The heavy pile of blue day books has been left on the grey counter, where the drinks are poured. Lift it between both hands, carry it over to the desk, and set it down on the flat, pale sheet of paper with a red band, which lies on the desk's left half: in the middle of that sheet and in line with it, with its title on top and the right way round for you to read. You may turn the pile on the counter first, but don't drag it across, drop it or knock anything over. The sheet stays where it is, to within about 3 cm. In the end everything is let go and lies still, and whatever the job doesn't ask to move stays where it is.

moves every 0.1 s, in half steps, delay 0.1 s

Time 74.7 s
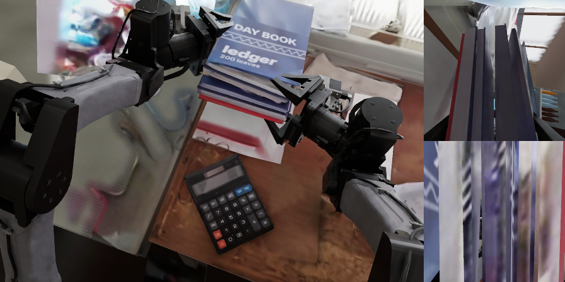C565 R526632342425504565488597480078 L513639378584525549519403517079

R498588494 L507600496496504495490
R498586492495498497490 L505598494494504495490
R498584492493500498490 L505596494493504496490
R497580490491500499490 L504594493491504497490
R499580490491500499490 L501594491491504497490
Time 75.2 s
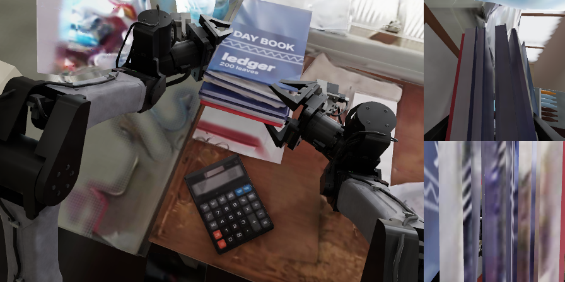C565 R526637342424505565490598481078 L513643379584523549517403516079

R499578490487500498490 L501596489489502497490
R499580490485500498490 L498600488485502498490
R499580490481500500490 L498602486483502499490
R500580492479500500490 L496606487481500500490
R500578492481500500490 L496604487481500500490
